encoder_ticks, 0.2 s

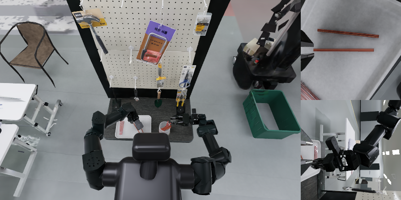R joints -21 -35 30 -65 -37 -15 80, 455 -152 228, 2 100 -9, 100 -2 1, 24. L joints -65 23 -102 -57 -25 -11 -56, 524 160 58, 14 8 -99, -54 84 0, 14. Camera -160 -28 1394, 56 3 -83, 3 -100 -2
1809,1655,2393,1308,1622,1874,2958,24,1308,2307,882,1402,1758,1919,1416,14

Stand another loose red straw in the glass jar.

1809,1655,2393,1308,1622,1874,2958,24,1311,2309,881,1390,1757,1931,1417,14
